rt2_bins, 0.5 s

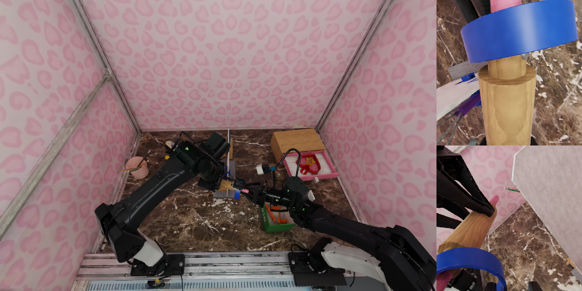R 214 -27 220, 32 94 -10, 73 -32 -60, 26. L 226 65 255, 20 -27 -94, -88 38 -30, 27. Camera -114 59 873, 64 1 -77, -1 -100 -2

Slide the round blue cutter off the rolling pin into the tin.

0 128 129 128 128 128 128 185 128 128 128 128 128 128 208
